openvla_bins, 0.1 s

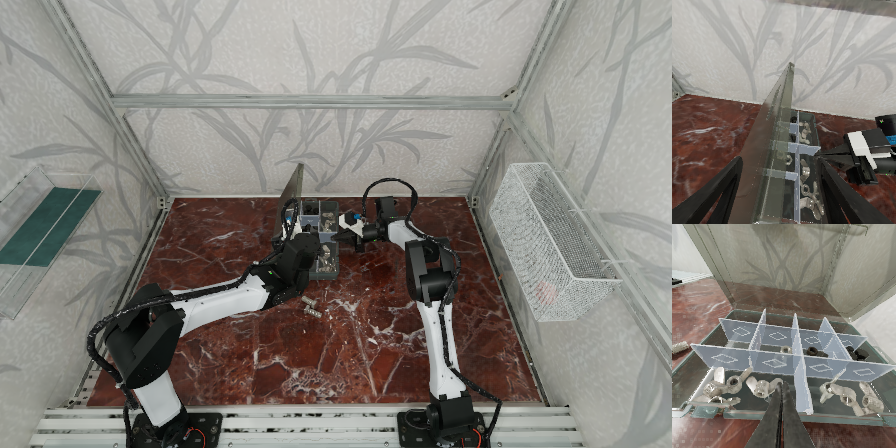R -4 45 1036, -97 15 21, -2 -85 53, 0. L -103 22 877, -7 -55 83, 99 -13 -1, 73. Camera 888, 0 -64 -77

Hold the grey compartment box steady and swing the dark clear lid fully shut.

128 128 128 128 128 128 0 137 131 132 124 126 130 210
